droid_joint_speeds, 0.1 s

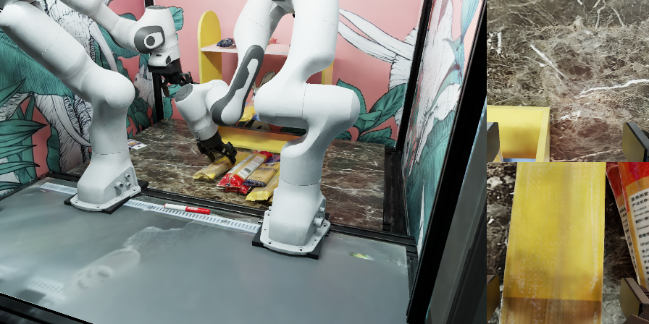R joints 4 26 56 -145 -82 128 93, 262 28 38, 46 -19 -87, -20 -97 11, 85. L joints -23 -43 17 -169 21 141 111, 353 251 241, 26 -1 -96, 0 100 -1, 85. Camera -897 -459 598, 86 30 -41, 33 -94 0

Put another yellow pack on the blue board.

[0.12, 0.18, -0.15, 0.06, -0.16, -0.06, 0.12, 0.00, 0.00, 0.00, 0.00, 0.00, 0.00, 0.00, 0.00, 0.00]
